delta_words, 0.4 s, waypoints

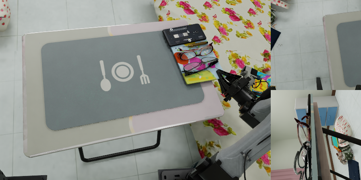R 375 706 378, -63 7 77, 0 100 -9, 5. L -322 409 269, -2 88 48, 100 -3 8, 92. Camera 714, 11 92 39, 99 -12 0

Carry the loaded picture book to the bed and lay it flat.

R left 1 up 14 near 1 tipaway 3 ccw 1 tipright 1 close 5 L right 0 tipaway 0
